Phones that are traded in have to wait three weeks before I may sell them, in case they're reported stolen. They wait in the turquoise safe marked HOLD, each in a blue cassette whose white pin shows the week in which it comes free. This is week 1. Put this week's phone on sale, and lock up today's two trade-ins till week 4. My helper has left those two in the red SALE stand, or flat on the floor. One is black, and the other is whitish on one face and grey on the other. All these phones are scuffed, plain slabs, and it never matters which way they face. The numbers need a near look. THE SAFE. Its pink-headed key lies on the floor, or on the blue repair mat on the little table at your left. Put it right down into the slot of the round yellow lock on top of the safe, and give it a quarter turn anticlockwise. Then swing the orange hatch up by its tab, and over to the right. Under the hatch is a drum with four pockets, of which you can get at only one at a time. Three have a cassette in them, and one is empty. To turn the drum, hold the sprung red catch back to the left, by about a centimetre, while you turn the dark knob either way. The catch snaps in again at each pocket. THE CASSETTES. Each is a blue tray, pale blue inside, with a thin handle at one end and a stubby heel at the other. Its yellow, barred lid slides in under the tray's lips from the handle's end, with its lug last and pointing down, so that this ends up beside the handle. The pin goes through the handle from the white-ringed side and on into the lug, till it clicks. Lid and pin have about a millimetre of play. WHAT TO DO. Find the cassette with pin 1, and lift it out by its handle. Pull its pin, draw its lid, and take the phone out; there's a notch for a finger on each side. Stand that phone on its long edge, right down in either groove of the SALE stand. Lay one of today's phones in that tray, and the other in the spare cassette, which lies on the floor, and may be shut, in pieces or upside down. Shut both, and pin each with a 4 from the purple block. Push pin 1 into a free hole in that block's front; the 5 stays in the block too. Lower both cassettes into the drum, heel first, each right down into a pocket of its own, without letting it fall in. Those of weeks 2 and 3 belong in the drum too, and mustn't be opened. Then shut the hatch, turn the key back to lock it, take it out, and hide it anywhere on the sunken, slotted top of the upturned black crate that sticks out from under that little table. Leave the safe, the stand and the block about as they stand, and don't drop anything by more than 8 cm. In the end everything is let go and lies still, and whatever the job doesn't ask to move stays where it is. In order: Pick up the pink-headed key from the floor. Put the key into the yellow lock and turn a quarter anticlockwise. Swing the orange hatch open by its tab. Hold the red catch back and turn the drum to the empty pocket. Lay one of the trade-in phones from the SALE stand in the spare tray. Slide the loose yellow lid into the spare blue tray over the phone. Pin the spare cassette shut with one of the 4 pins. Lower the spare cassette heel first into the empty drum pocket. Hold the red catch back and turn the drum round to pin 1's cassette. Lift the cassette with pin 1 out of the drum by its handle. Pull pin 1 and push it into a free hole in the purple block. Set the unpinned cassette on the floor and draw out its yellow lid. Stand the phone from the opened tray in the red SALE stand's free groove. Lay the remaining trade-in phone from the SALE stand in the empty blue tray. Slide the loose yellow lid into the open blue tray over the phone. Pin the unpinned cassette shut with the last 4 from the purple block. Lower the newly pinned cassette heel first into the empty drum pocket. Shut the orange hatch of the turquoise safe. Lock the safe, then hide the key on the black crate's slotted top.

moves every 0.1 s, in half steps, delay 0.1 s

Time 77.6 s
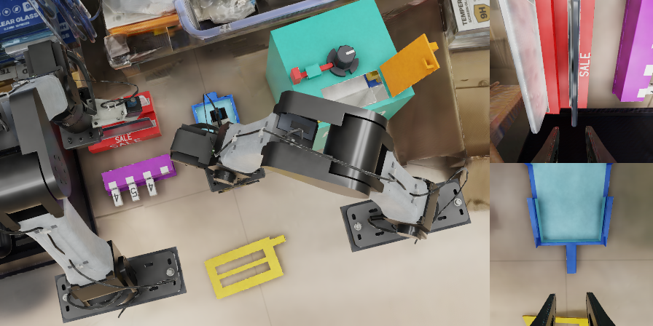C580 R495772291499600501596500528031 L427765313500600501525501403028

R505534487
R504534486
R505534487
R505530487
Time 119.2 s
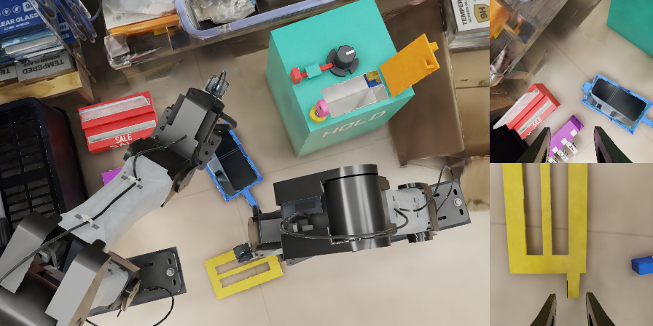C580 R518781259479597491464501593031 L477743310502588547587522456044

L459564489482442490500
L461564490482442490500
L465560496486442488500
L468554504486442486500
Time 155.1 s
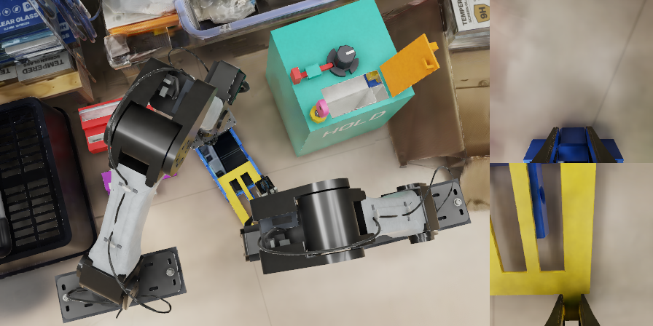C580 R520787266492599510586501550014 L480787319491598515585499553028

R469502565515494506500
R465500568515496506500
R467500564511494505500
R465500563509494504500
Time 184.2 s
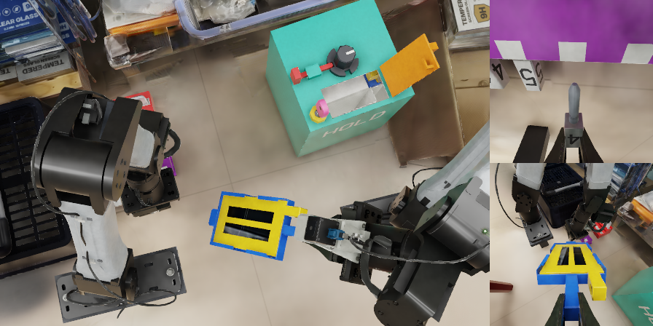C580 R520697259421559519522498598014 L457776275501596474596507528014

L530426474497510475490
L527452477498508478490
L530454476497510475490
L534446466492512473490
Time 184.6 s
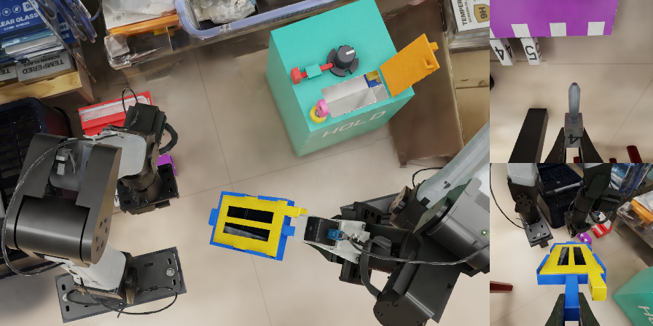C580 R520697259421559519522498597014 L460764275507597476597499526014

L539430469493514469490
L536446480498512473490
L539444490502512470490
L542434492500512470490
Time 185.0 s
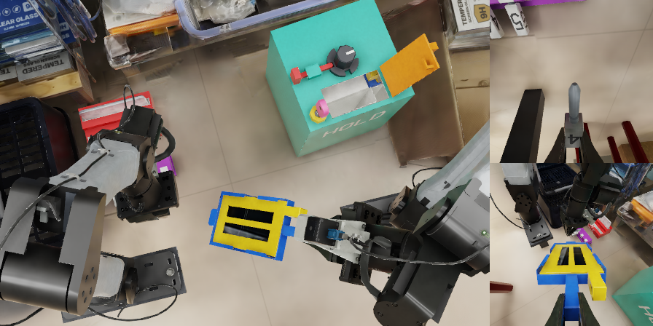C580 R520697259421559519523498597014 L463754270516595471597490521014

L546422493501512466490
L542440503504510469490
L544440499504510469490
L545432491500512468490
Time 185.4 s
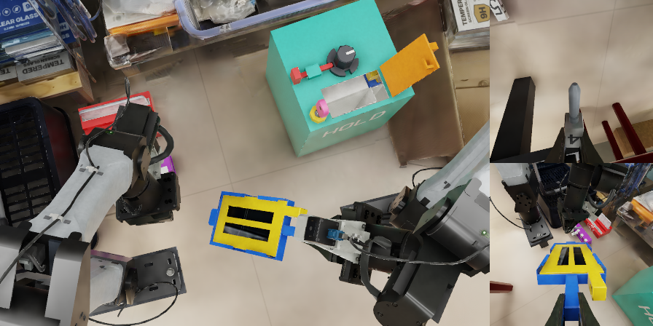C580 R520697259421559519523498597014 L468743268525592471596480517014

L548420490501514466490
L543438501504510469490
L545440495504510469490
L550434484500510468490
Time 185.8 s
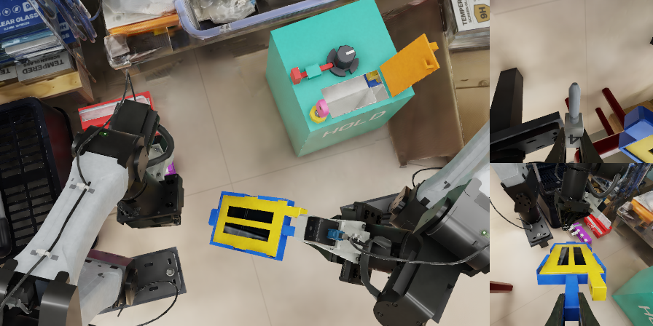C580 R520697259421559519523498597014 L472732265533589469594469512014

L556422480501510466490
L547438491503508471490
L551440487502506470490
L555438477500506470490
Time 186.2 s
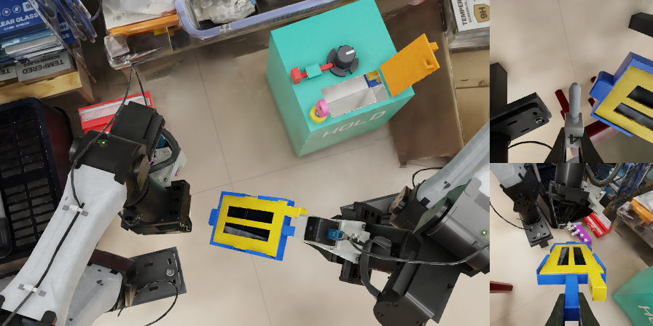C580 R520697259421559519523498597014 L478723262541585469591458506014

L562426472500506468490
L549440481498502473490
L551442476496500474490
L557442467494500474490
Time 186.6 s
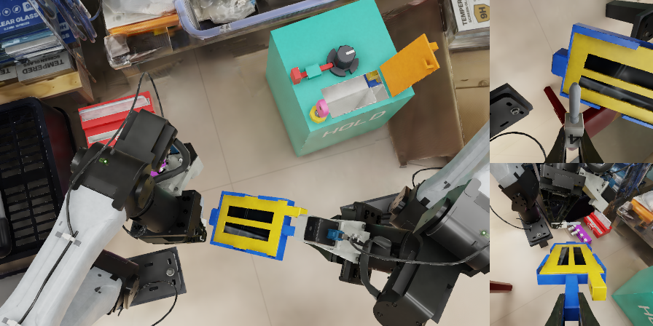C580 R520697259421559519523498597014 L485714258549581469586448500014

L565430460495502470490
L554440470493498475490
L555442471492498477490
L560442466492498477490
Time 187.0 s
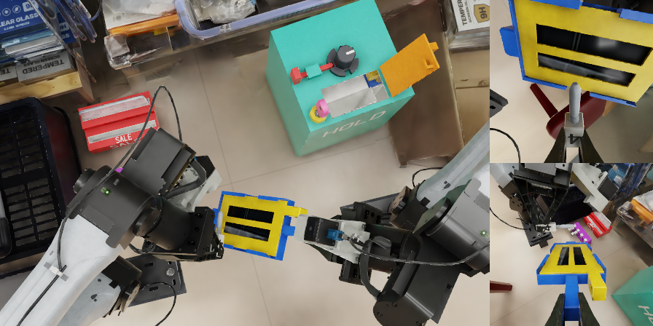C580 R520697259421559519523498597014 L492706252556577468580440496014

L565432458493498475490
L549442466489496480490
L549452460489498480490
L556460454490500476490
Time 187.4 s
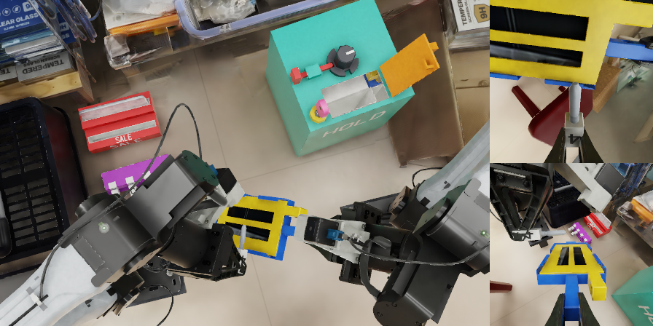C580 R520697259421559519523498597014 L500698246564570469572431491013

L550468454491502481490
L531510461487500490490
L525542471490500494490
L519554475493500495490
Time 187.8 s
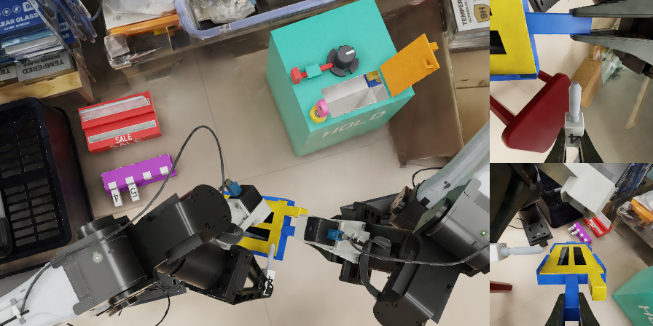C580 R520697259421559519523498597014 L509692239574558467558419487013

L513546479495502496490
L510536487496500498490
L511532494
L513530501497500503490
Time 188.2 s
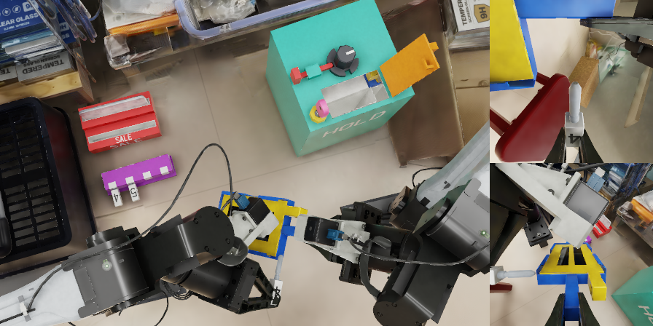C580 R520697259421559519523498597014 L511697236577554465553416487014

L516528504
L516528504497502501490
L516530504
L512532503
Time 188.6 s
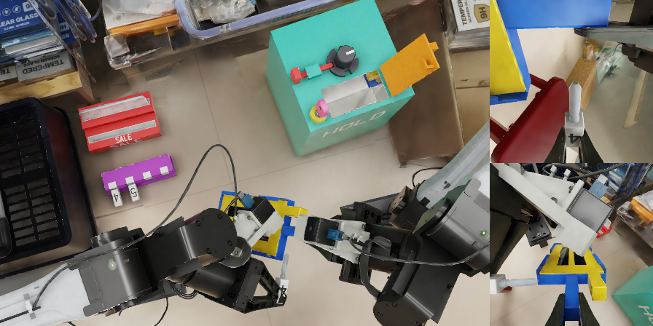C580 R520697259421559519523498597014 L513697236578552466551415486014

L506528500496502505490
L504522500496504505490
L503520499
L503518497
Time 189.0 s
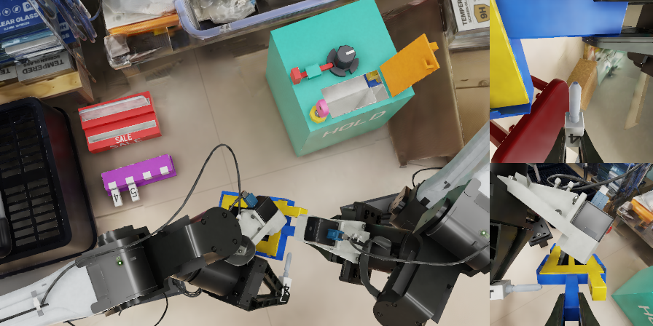C580 R520697259421559519523498597014 L514699237578553466551415487014

L502514496
L502514496
L500514496
L499508497
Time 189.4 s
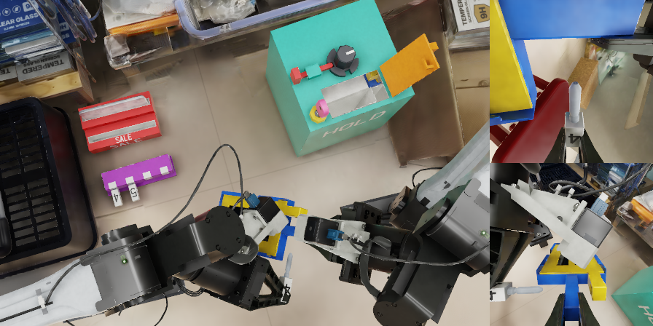C580 R520697259421559519523498597014 L514700237577553465552416487014

hold
hold
hold
hold
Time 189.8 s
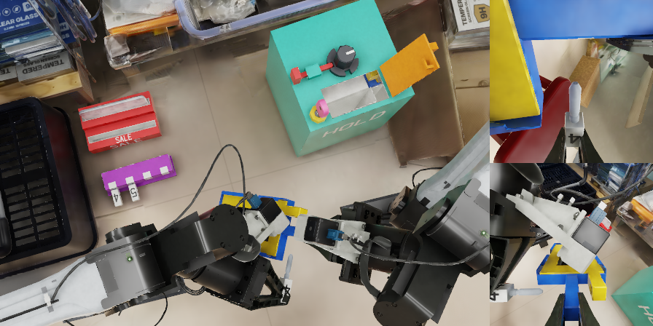C580 R520697259421559519523498597014 L514702236576554463553416487014

hold
L501498507
L501498513
L502496516
L503492514
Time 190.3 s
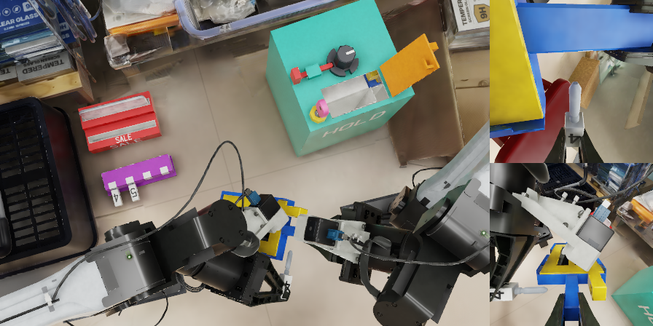C580 R520697259421559519523498597014 L515702238577554464553416488014

L502488512
L504484510
L506480511
L508474512
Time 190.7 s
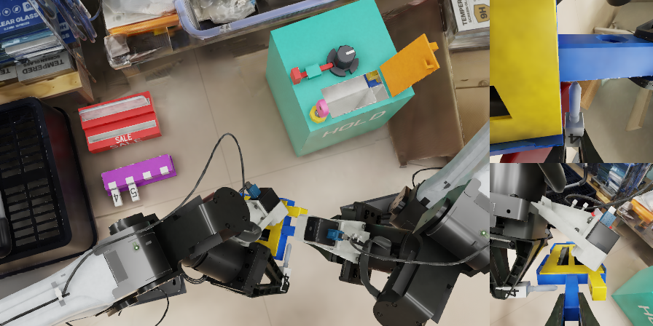C580 R520697259421559519523498597014 L514704240575555464555417489014

L508472508502502494490
L507472503502502494490
L506472500
L506474502
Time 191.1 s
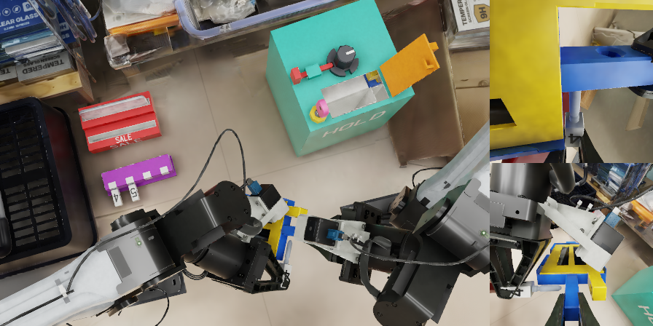C580 R520697259421559519523498597014 L515704241575555463555417488014

L506474502
L506474502
L506478502
L502488501
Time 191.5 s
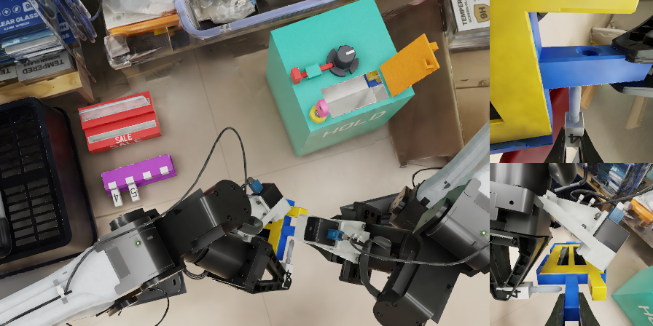C580 R520697259421559519523498597014 L515702241576554463554416488014

L500496500
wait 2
L501500503
L502498505
L503498508
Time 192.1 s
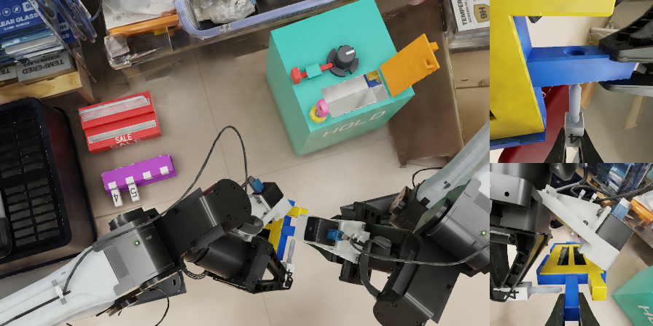C580 R520697259421559519523498597014 L515701242576554463553416488014

L502498510
L502498510
L502498510
L503498514
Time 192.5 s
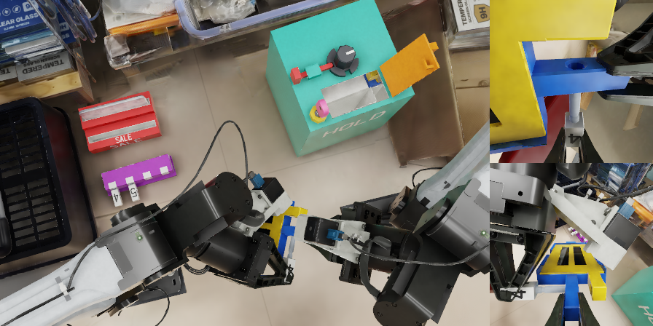C580 R520697259421559520523498597014 L516701243576554464554417488014

L505498519
L506498522
L506498522
L507496525
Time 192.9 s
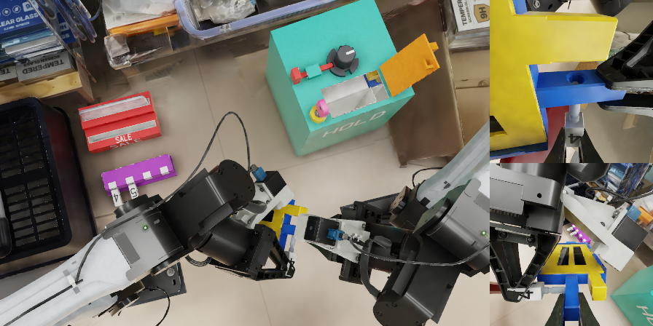C580 R520697260421558520523497597014 L516701245575554462554416489014

R500500496 L507496529507498499490
R500500496 L505498524510498498490
R500500496 L505498524510498498490
R500500496 L506496526508496497490
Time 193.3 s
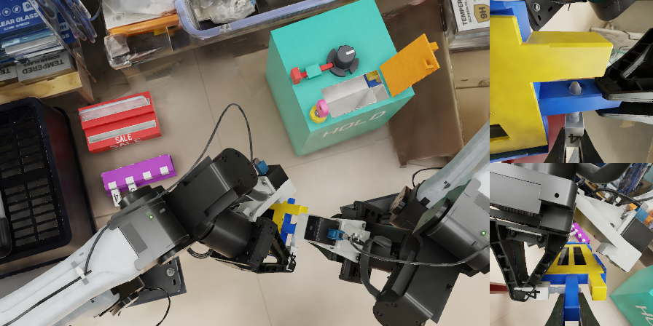C580 R520697260421558521523496597014 L517701247575553461554416489014

R500500496 L507496529507496499490
R500500496 L508496532507496499490
R500500496 L506496526507496499490
R500500496 L505496519507496499490
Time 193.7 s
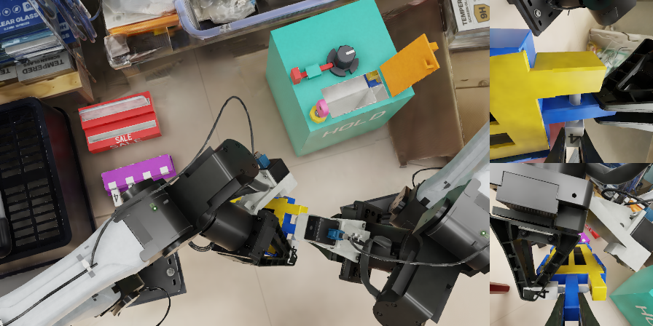C580 R520697260421558521523496597014 L517700250575553461554416489014

L505496515507498499490
L505496515507496499490
L505496515507496499490
L505496515507496499490
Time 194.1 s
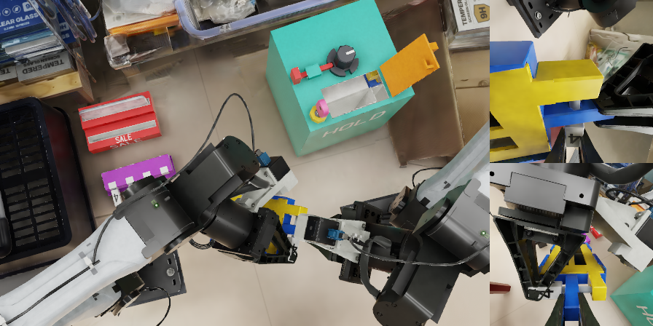C580 R520697260421558520523497597014 L517701250575553461554416489014

L504496512507496499490
L504496512507496499490
L503498508
L503496508
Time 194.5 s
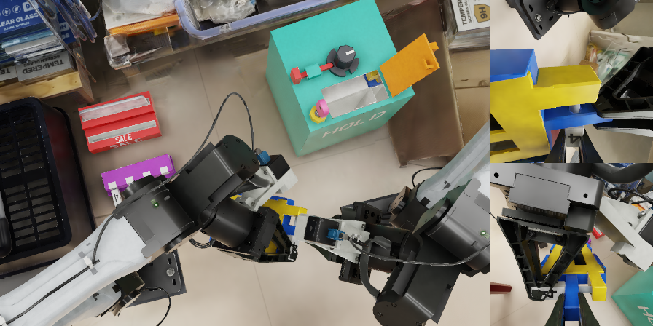C580 R520697259421558520523497597014 L517700251575554462554416488014

L501498507
L504498502503500499490
L502500494500500500490
L504500495500500500514
L504498495500500500509
L502498494497500501506
R498494504 L495506485492502503500
R498494504 L497504486492502503500
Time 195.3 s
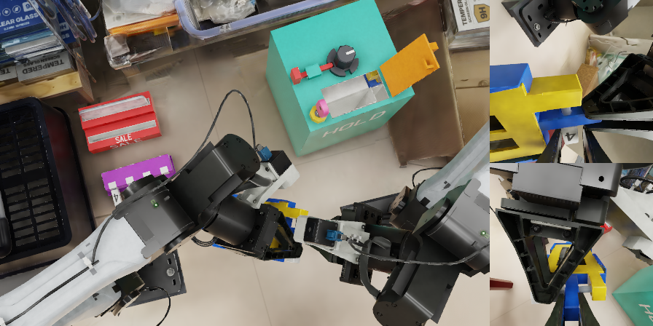C580 R520698259422560518522498598014 L518700252576554465553416486023

R498494506 L495504485492502503500
R498494504 L497504486492502503500
R498494504 L496504488493502501500
R498494504 L496504490495502502500
R498494506 L495504491
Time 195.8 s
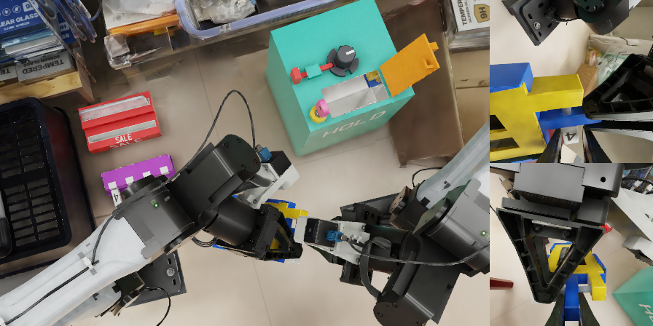C580 R521698259422560518521498598014 L518700252576554464553416487022

R498494506 L497504492
R498494506 L497504492
R498494506 L497504492
R498494506 L497504492
